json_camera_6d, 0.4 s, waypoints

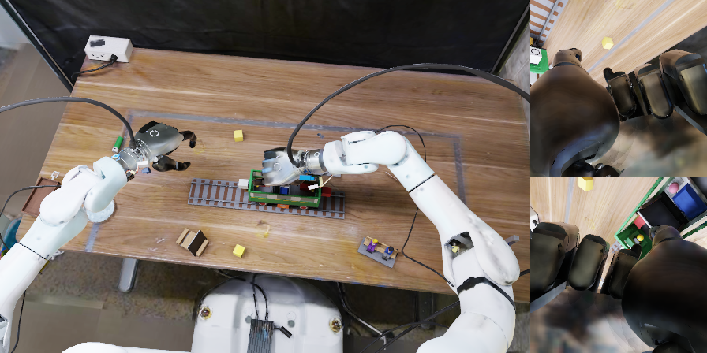R 19 13 1103, -15 37 92, 98 18 9, 19, tips 37 -142 241, 38 -170 241, 32 -137 144, 51 -142 133, 63 -144 118. L -196 -55 1081, 29 25 92, 17 -96 21, 37, tips -43 142 236, -44 189 236, -17 148 143, 1 156 132, 19 161 122. Camera 1135, 0 -44 -90
{"right": {"position": [0.019, 0.013, 1.103], "rotation": [0.134, -0.910, 0.392, 0.979, 0.182, 0.089], "gripper": 0.019, "thumb": [0.037, -0.142, 0.241], "index": [0.038, -0.170, 0.241], "middle": [0.032, -0.137, 0.144], "ring": [0.051, -0.142, 0.133], "little": [0.063, -0.144, 0.118]}, "left": {"position": [-0.196, -0.055, 1.081], "rotation": [-0.941, -0.097, 0.325, 0.171, -0.964, 0.205], "gripper": 0.037, "thumb": [-0.043, 0.142, 0.236], "index": [-0.044, 0.189, 0.236], "middle": [-0.017, 0.148, 0.143], "ring": [0.001, 0.156, 0.132], "little": [0.019, 0.161, 0.122]}}

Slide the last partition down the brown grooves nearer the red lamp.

{"right": {"position": [0.076, 0.020, 1.075], "rotation": [0.160, -0.946, 0.282, 0.982, 0.181, 0.050], "gripper": 0.022, "thumb": [0.037, -0.143, 0.241], "index": [0.038, -0.169, 0.240], "middle": [0.032, -0.137, 0.144], "ring": [0.051, -0.142, 0.133], "little": [0.063, -0.144, 0.118]}, "left": {"position": [-0.193, 0.036, 1.075], "rotation": [-0.872, 0.319, 0.373, -0.271, -0.946, 0.176], "gripper": 0.040, "thumb": [-0.043, 0.143, 0.236], "index": [-0.044, 0.189, 0.236], "middle": [-0.017, 0.148, 0.143], "ring": [0.001, 0.156, 0.132], "little": [0.019, 0.161, 0.122]}}
